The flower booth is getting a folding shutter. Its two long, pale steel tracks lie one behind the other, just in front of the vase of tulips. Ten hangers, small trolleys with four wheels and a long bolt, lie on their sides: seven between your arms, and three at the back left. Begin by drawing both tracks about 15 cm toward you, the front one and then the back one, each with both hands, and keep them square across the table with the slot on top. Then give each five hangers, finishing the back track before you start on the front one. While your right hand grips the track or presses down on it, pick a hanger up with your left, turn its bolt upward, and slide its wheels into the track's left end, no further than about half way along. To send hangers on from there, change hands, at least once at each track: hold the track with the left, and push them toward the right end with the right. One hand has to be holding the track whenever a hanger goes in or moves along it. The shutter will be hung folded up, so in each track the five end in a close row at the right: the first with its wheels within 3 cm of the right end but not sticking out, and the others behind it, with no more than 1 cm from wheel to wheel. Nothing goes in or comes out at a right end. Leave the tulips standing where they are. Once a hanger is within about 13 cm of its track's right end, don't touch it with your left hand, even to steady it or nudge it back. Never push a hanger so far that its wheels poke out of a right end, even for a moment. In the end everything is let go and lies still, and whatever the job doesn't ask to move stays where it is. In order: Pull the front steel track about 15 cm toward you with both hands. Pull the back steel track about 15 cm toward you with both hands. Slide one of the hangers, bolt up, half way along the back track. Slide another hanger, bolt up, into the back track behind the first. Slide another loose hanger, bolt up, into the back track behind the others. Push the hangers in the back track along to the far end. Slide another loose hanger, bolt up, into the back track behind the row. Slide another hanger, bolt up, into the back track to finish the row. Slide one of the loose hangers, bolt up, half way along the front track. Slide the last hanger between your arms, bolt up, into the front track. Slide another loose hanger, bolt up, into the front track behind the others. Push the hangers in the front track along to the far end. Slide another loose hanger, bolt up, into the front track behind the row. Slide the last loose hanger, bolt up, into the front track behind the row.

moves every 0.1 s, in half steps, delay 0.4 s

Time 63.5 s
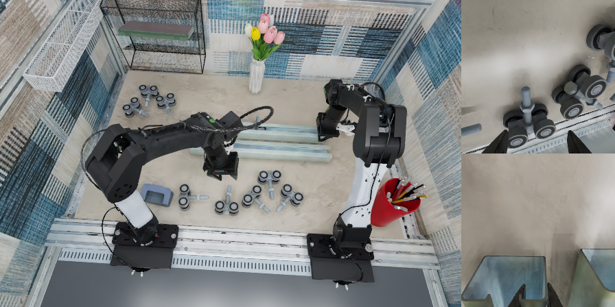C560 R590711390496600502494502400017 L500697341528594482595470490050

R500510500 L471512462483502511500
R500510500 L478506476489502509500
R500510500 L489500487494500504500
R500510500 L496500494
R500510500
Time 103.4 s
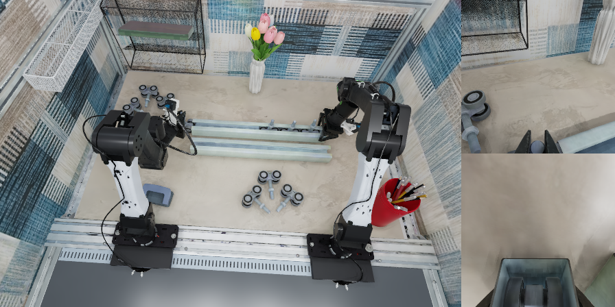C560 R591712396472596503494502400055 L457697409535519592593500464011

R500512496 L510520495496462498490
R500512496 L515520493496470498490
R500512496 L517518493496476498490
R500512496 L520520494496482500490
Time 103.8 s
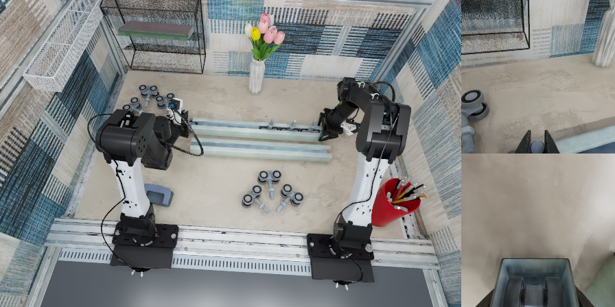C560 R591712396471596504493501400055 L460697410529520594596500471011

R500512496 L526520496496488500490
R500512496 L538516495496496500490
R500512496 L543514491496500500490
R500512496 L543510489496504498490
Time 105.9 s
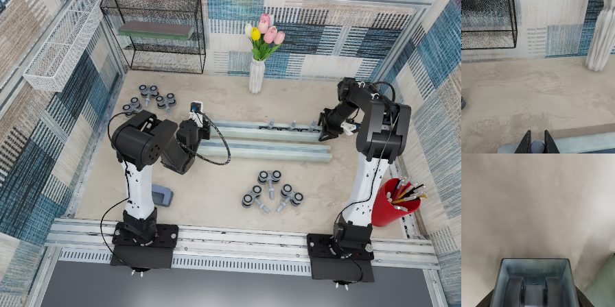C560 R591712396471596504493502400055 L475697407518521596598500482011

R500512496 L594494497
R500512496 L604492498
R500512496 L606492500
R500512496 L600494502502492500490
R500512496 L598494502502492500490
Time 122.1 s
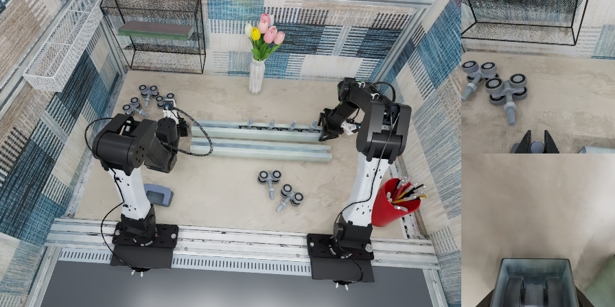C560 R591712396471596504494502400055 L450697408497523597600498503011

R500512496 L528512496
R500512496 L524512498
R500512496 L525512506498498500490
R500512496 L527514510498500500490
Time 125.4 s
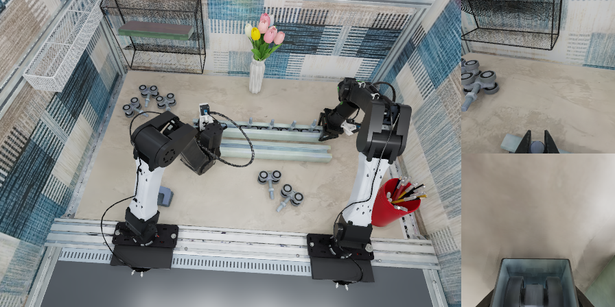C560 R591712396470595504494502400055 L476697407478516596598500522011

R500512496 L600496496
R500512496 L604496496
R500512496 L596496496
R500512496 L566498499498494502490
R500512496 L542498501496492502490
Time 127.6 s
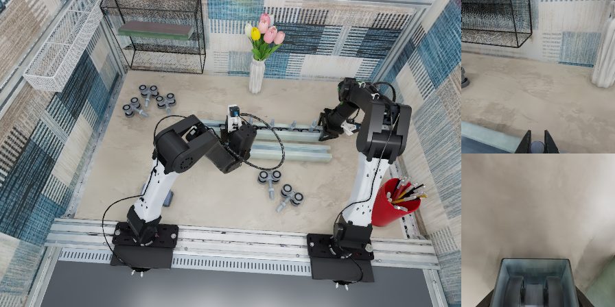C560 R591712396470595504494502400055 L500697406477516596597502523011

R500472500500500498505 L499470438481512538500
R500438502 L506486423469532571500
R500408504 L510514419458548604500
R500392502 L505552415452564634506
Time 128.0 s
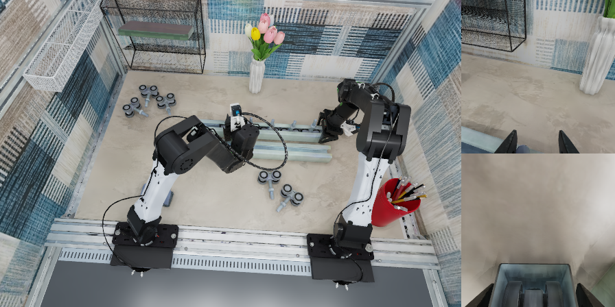C560 R591713396470595503494502400069 L504693405481513597598494520035

R501392490 L505574413450574650506
R501408462 L507584405454586656511
R504418446506500498500 L506586399456594658509
R506434425508500495500 L502590392462602655505
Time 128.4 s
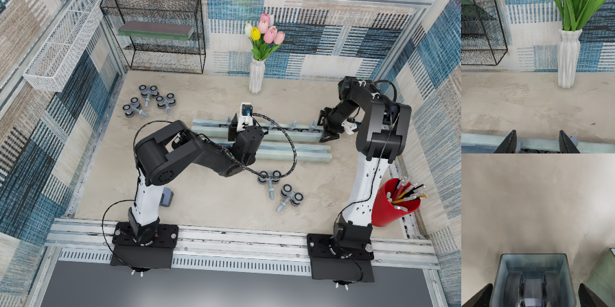C560 R591709396470595502494501400072 L512682394498517599599512500037

R509448413508500495500 L499592390466608653500
R512462423510498495500 L499582390471614643500
R517472436512498497500 L499574390472618633500
R517482463512498497500 L493570388475624622500
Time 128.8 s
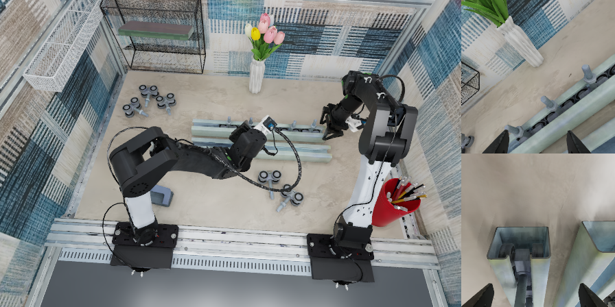C560 R590701391470595501494499400072 L519683381523537590567561458049

R514490479512498497500 L487570385475628614500
R510488497512498495500 L481572383474632604500
R508482503512498497500 L478580379474636598500
R509474507512498495500 L475588380471634591500
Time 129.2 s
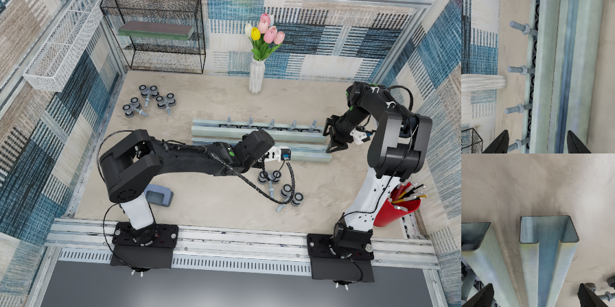C560 R590699376470595499493497400072 L527686367539562568495575434049

R509470507512498497500 L469590380468632583500
R508470505510498497500 L458588399469608569500
R508470503510498497500 L447586416470584558500
R508470503510498497500 L435582441478550548500
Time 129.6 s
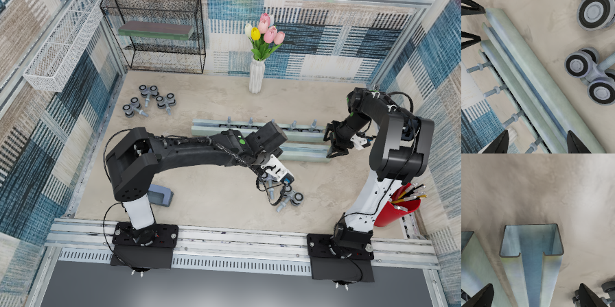C560 R591702373470595499494497400072 L535686354546580538433560455049

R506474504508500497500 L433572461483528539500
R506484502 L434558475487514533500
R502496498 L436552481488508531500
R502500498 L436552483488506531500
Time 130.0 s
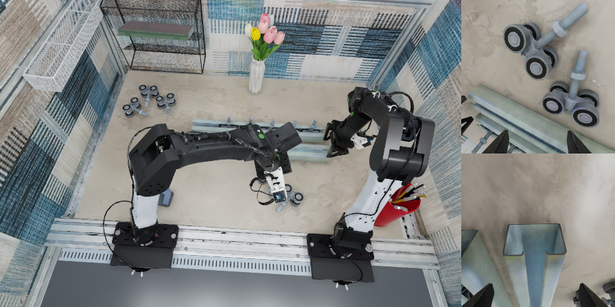C560 R591701374470595500494498400072 L540691344540591513410542489049

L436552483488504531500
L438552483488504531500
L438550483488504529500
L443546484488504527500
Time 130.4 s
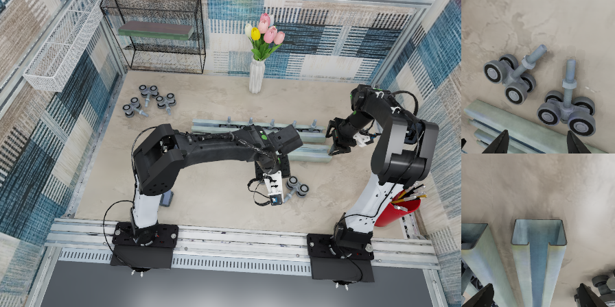C560 R592698374471596504494502400072 L539693341537593507407537497049

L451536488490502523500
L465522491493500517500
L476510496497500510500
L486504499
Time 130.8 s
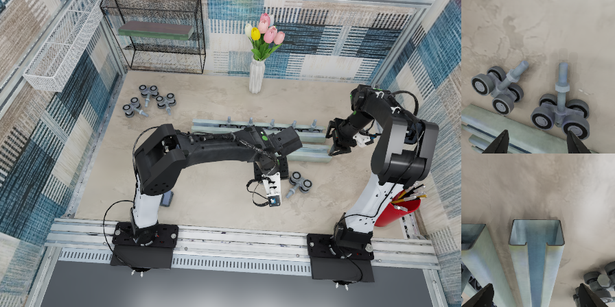C560 R592698374471596503494501400072 L537696340533594505406533499049

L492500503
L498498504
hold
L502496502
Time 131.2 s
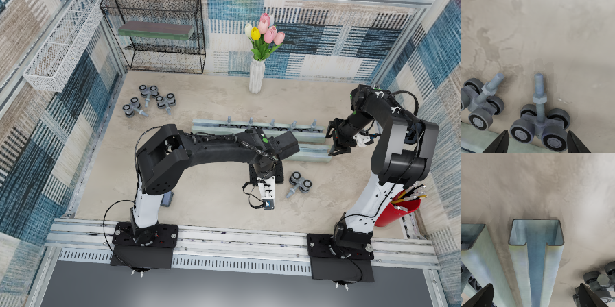C560 R592698374471596503494501400072 L533699338526597501403526499049

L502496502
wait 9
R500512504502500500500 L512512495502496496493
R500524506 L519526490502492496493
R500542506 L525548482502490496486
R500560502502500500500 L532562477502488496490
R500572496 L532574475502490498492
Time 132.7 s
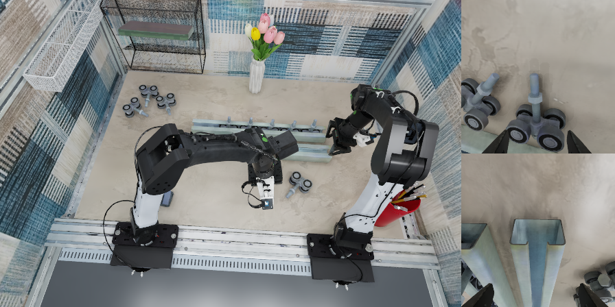C560 R592698374471596503494502400072 L532700338525597501403525499048

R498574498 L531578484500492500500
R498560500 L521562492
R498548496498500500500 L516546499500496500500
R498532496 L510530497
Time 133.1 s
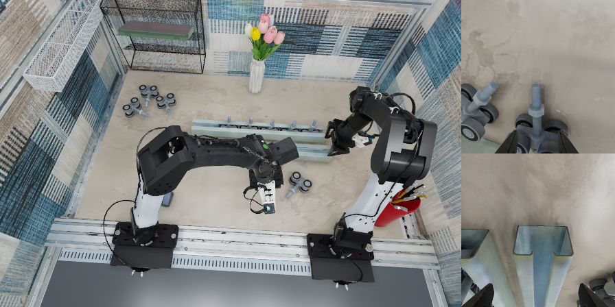C560 R592702375472596505494503400072 L534705336526597502404526496034

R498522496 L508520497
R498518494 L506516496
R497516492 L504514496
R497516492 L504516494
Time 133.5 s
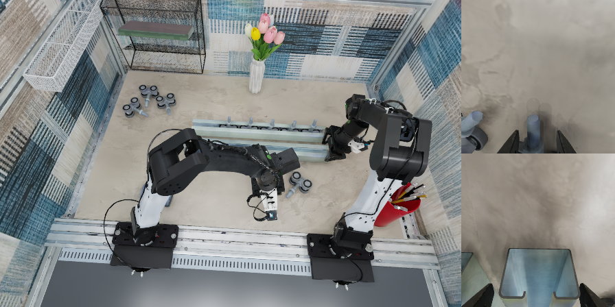C560 R592709374471596504494503400072 L536714335525597502403525494032

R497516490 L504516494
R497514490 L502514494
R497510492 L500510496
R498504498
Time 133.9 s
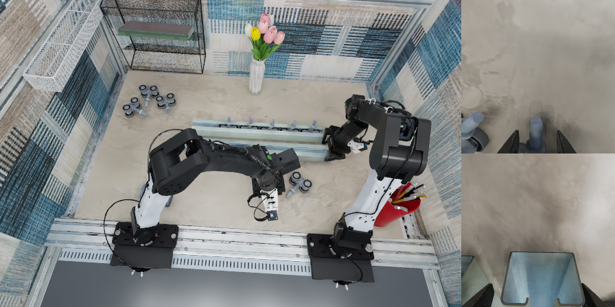C560 R592710375472596505494503400072 L536714335526597502404526494032

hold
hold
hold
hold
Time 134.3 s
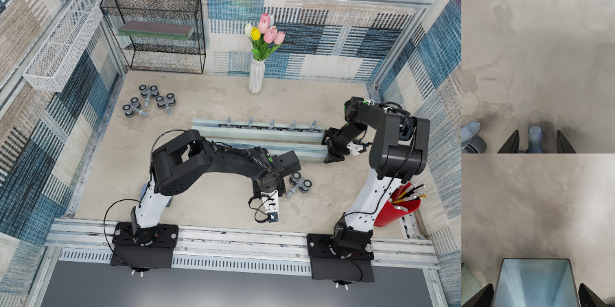C560 R592712374471596503494502400072 L537716334525597502403525493032

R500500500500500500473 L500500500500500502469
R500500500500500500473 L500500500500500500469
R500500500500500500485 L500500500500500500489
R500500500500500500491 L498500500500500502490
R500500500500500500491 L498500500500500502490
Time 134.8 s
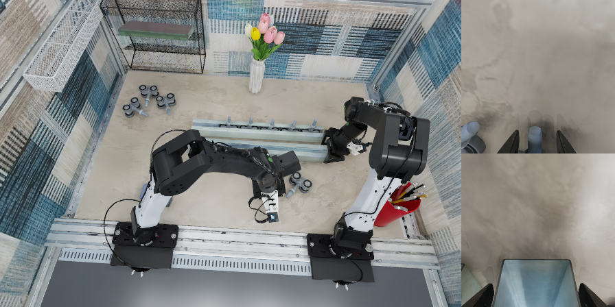C560 R592712374471596503494502400066 L537716334525597502403525493022

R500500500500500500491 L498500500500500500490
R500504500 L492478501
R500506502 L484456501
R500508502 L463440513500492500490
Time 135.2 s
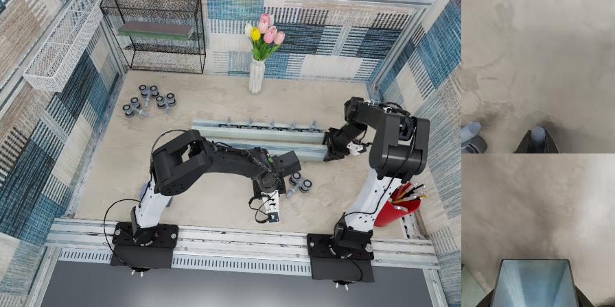C560 R592712374471596503494502400055 L537716334526597503404526493011

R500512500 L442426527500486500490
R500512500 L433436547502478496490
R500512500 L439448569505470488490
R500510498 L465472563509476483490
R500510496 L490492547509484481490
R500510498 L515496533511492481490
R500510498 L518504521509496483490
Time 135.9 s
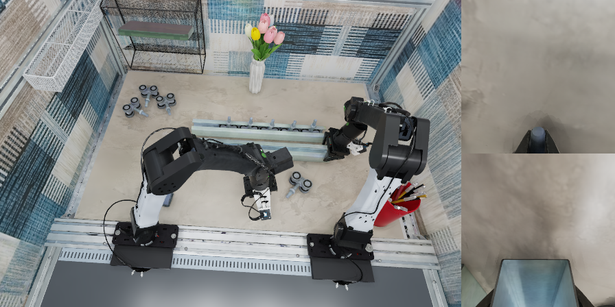C560 R592712374471596503494502400055 L527713336518598501403518486011

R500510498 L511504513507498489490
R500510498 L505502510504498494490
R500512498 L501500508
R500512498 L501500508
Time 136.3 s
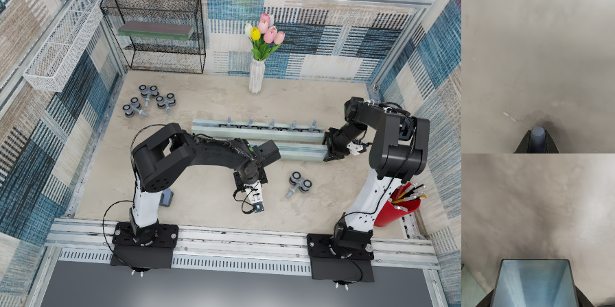C560 R592712374471596503494502400055 L522715341521598504405521478011

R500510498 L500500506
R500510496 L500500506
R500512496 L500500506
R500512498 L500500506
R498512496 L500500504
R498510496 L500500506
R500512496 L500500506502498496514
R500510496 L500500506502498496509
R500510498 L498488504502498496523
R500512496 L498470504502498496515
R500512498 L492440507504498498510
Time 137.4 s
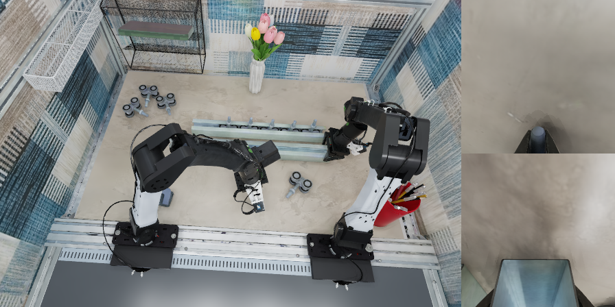C560 R592712374471596503494502400055 L522716342523597506405524478011

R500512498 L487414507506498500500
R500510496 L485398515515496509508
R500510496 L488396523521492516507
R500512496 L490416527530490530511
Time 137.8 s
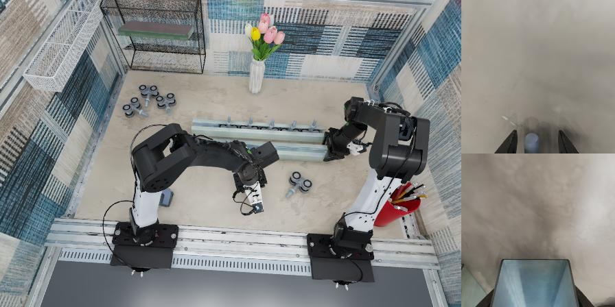C560 R592712374471596503494502400055 L522717342523597505405523478035

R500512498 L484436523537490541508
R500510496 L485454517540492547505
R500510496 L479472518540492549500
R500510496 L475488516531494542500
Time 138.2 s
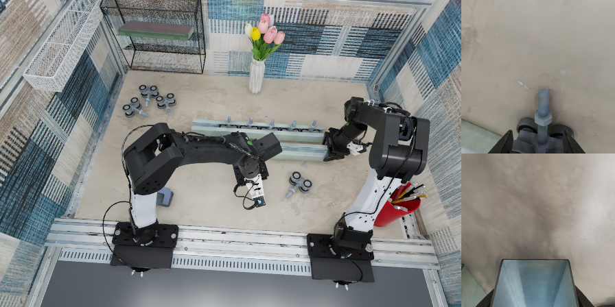C560 R592712374471596503494502400055 L521705345519597513405522477044

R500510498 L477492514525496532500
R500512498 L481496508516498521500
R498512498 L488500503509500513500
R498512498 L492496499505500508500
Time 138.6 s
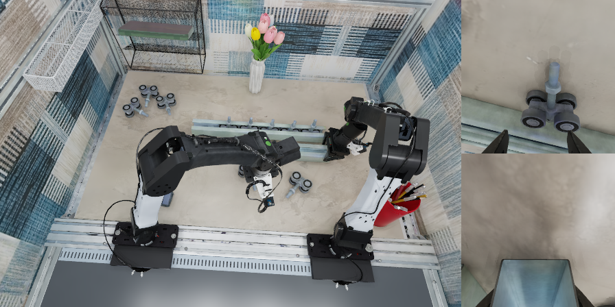C560 R592712374471596503494502400055 L524699347502595531403509478050

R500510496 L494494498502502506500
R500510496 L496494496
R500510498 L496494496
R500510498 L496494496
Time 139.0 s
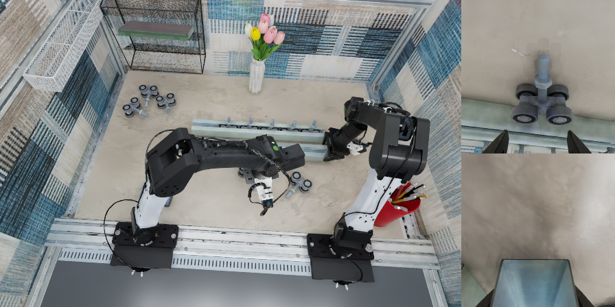C560 R592712374471596503494502400055 L522700348493592538403502477050

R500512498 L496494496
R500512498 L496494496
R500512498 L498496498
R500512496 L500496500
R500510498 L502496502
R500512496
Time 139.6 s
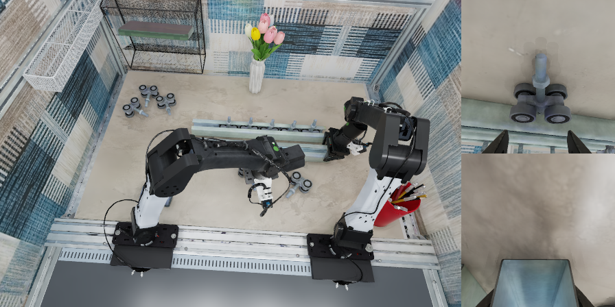C560 R592712374471596503494502400055 L521700348492592538403501477050

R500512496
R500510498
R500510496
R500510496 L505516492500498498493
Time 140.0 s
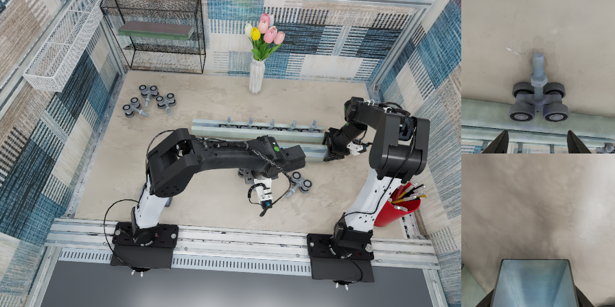C560 R592712374471596503494502400055 L521699348491592539403500478050

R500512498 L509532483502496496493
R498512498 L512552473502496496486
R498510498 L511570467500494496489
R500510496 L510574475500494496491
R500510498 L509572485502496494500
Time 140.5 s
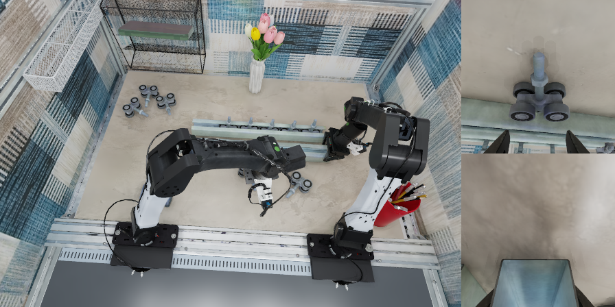C560 R592712374471596503494502400055 L521699348491592539402500478046

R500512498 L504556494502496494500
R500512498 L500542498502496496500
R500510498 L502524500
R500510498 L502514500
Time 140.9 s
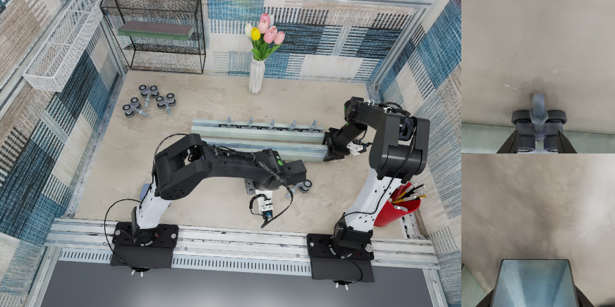C560 R592712374471596503494502400055 L522709343490592538402498478032

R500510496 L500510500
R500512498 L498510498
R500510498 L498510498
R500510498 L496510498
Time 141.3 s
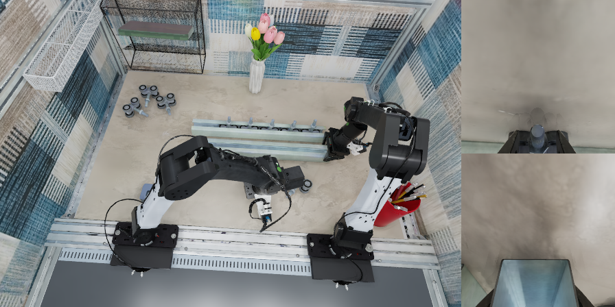C560 R592712374471596503494502400055 L522714342490592539403499477031

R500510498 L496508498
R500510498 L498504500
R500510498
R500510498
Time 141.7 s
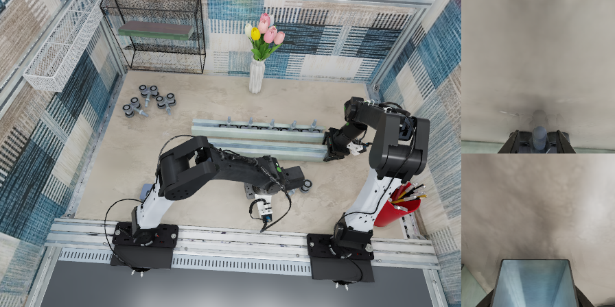C560 R592712374471596503494502400055 L522715342490592539403500477031

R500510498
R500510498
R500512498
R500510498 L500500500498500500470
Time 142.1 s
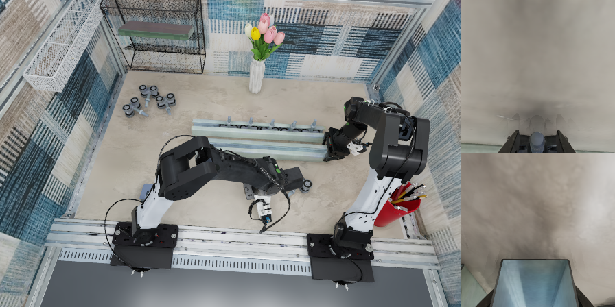C560 R592712374471596503494502400055 L522715342490592539403500476031

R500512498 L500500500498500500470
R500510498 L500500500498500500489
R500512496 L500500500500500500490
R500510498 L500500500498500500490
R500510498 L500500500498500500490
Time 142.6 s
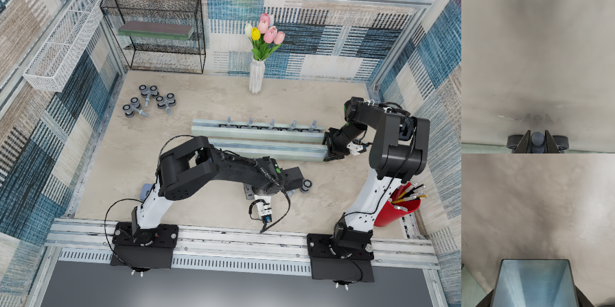C560 R592712374471596503494502400055 L522715342491592539403500476012

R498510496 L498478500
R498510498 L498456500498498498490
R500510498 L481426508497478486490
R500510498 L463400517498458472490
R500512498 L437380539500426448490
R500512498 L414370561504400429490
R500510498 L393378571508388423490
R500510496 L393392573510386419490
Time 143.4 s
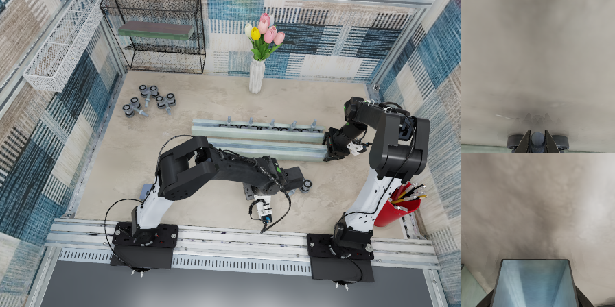C560 R592712374471596503494502400055 L521714341490593535404500473011

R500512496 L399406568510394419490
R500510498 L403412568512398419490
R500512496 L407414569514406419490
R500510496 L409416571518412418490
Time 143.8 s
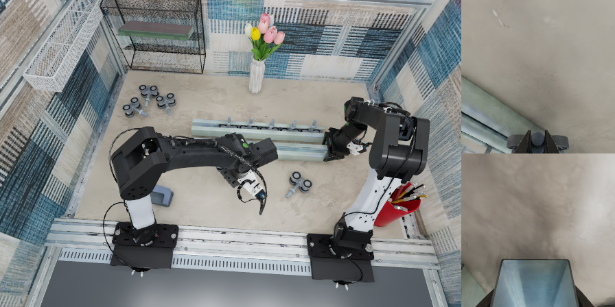C560 R592712374471596503494502400055 L507700347499595532425520437011

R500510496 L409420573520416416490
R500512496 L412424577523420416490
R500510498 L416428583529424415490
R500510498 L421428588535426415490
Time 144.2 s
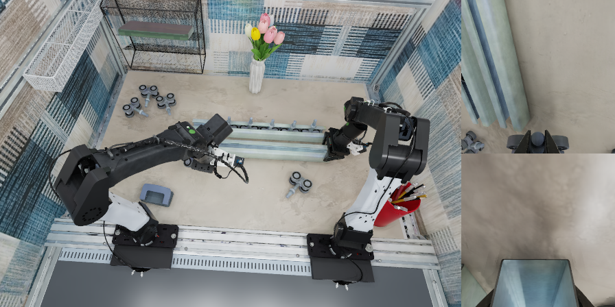C560 R592712374471596503494502400055 L482690356512592536487538408011

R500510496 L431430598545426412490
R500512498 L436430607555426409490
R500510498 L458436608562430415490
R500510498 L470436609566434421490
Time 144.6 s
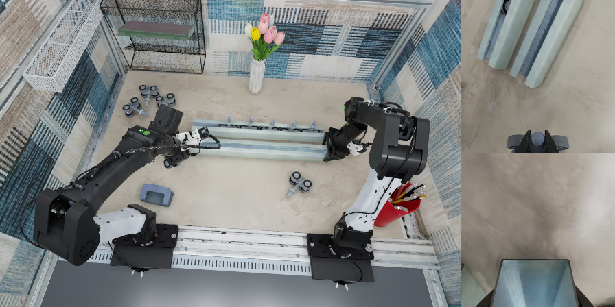C560 R592712374471596503494502400055 L461687364520586548545535418011

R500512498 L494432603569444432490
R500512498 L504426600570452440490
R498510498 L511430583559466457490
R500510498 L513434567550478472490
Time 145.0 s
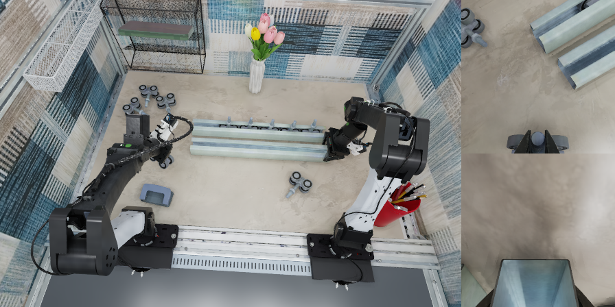C560 R592712374471596503494502400055 L447693371521574564586516452011

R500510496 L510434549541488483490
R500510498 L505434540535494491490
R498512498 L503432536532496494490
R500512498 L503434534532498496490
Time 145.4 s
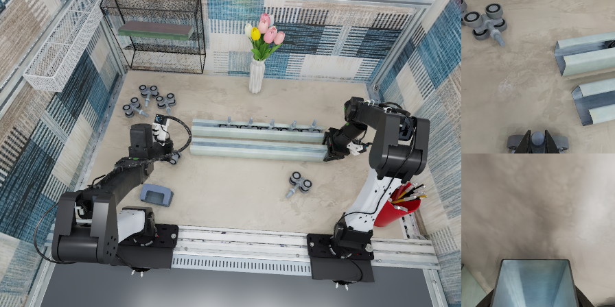C560 R592712374471596503494502400055 L447698378520562576597499476011

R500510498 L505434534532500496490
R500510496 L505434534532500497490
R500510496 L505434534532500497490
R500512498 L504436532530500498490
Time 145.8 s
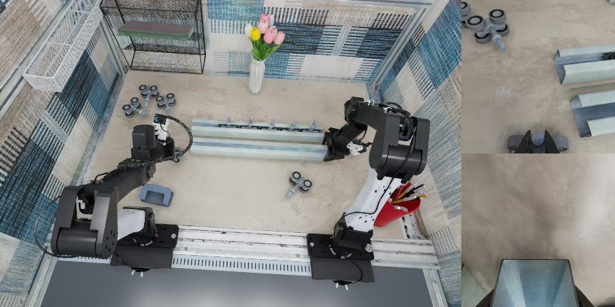C560 R592712374471596503494502400055 L448698379519559578598496479011

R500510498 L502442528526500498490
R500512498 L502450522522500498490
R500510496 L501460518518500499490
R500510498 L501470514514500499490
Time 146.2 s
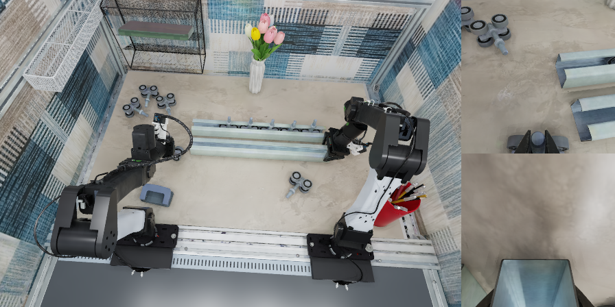C560 R592712374471596503494502400055 L448696380519556580598496479011

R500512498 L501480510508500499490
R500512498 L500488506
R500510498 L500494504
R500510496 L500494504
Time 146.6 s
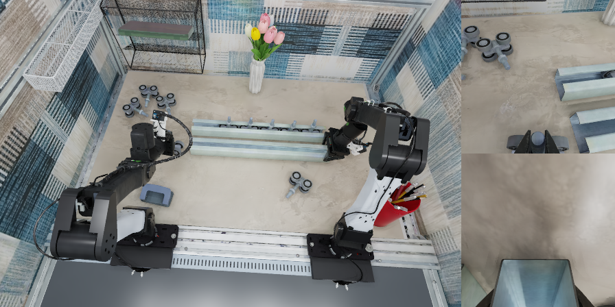C560 R592712374471596503494502400055 L448692382519550584598497479011

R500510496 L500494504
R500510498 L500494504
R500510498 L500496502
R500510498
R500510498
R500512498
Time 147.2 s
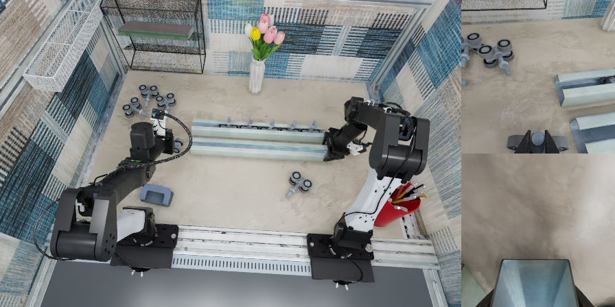C560 R592712374471596503494502400055 L448690383519548586598498479011

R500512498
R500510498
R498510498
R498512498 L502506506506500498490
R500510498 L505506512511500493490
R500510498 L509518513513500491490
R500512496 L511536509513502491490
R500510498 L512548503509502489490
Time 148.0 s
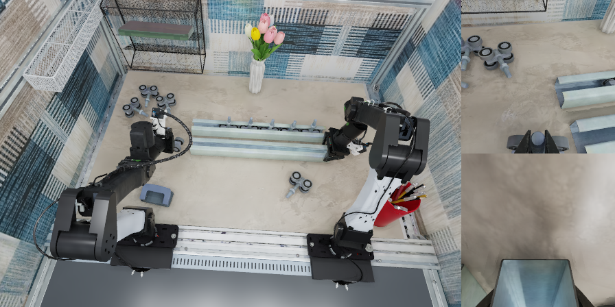C560 R592712374471596503494502400055 L448690384519547586598498479011

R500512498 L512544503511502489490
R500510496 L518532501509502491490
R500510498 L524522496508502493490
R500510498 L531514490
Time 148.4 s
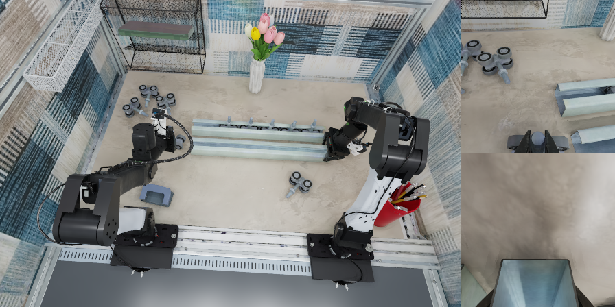C560 R592712374471596503494502400055 L449693386520543588598496480011

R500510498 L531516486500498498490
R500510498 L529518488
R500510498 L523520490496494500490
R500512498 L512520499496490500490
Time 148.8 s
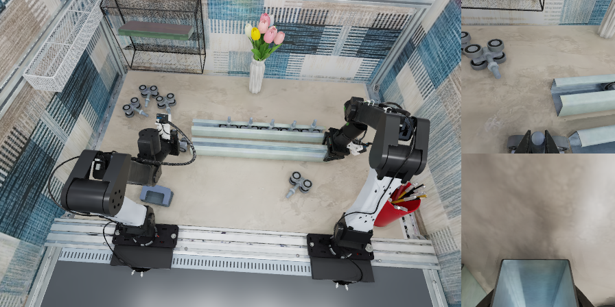C560 R592712374471596503494502400055 L451698388522540589597493479011

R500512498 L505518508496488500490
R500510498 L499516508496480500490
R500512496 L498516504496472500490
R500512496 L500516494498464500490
